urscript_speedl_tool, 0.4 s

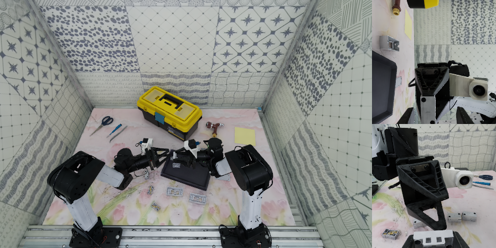R -44 746 416, -100 2 1, 1 4 100, 35. L -91 738 423, 93 0 37, 0 -100 1, 44. Camera 886, 0 77 63, 100 0 0

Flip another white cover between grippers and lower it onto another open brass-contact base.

speedl(in_tool([-0.001, 0.000, 0.000, 0.00, 0.01, 0.00]), a=5) # right
rq_move(173) # right
speedl(in_tool([0.000, 0.000, 0.000, 0.00, 0.00, 0.00]), a=5) # left
rq_move(127) # left
